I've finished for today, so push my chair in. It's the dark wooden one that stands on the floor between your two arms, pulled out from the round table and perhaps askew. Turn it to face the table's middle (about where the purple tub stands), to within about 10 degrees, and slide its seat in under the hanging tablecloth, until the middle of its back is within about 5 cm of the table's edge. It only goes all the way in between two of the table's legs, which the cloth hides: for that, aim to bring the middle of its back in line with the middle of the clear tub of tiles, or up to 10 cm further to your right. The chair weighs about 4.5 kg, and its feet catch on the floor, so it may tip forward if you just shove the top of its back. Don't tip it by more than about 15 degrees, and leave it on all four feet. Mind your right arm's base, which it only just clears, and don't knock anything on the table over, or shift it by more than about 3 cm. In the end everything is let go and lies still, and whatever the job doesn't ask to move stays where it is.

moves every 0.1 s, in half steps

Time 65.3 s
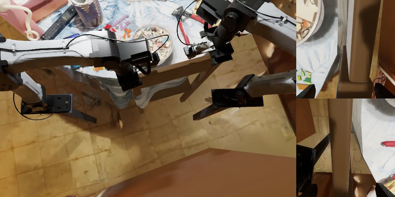C578 R557672326498600497468503595080 L486676306517598505533499406080

R491420505502502507500 L506392490507506482500
R490436502504502508500 L506412490506506484500
R492460501501502508500 L505438491504506485500
R493474499499502507500 L505454491505506488500
R494482498 L503462490505506488500
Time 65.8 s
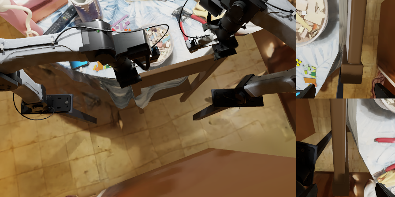C578 R556665327497600498469501595080 L487667307519598506533499406080

R495482496 L505462488505506488500
R494480495499500507500 L505464488505506488500
R494480495499500507500 L505464491505506488500
R494484495499500507500 L502468494503506490500
R497490495 L504476493502506491500
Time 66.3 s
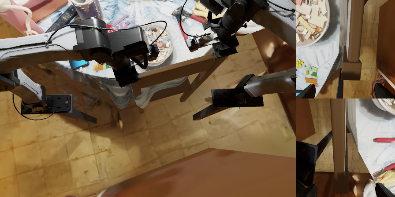C578 R556663327496600498469501595080 L487663307523597507534499406080

R497494495 L501488493501504496500
R498496496 L502498494
R500496497 L501502496
R501496498
hold
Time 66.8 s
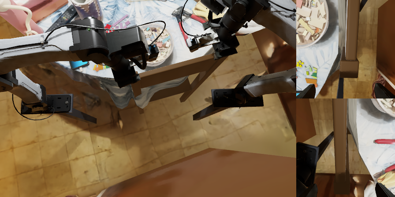C578 R556662327495600497469501595080 L487662306524597507532499405080

hold
hold
hold
hold
hold
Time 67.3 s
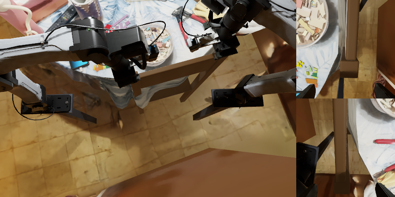C578 R556662327494600497469501595080 L487662306524597507532499405080

hold
hold
hold
hold
hold
